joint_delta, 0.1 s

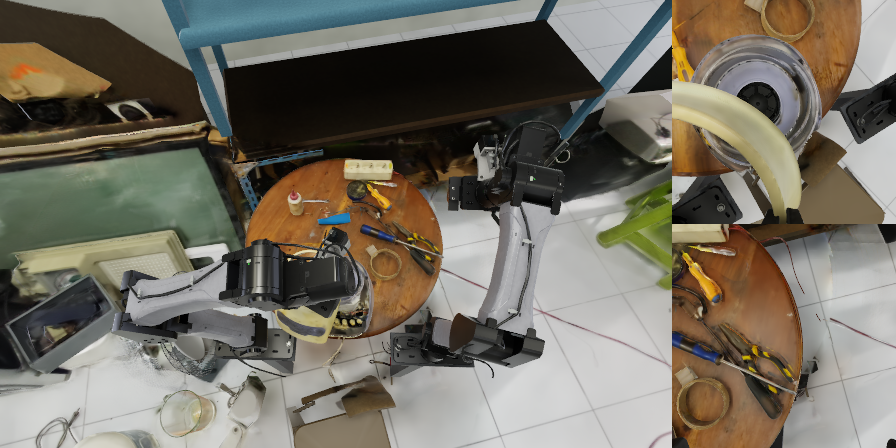R joints -13 77 100 -85 -6 -12, 277 -271 312, 47 2 -88, 1 -100 -1, 92. L joints -84 66 89 -91 -14 -54, 66 32 292, 28 -33 -90, -48 -86 16, 4. Camera -138 6 958, 46 2 -89, 3 -100 -1

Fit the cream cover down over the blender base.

L551608535568528410496
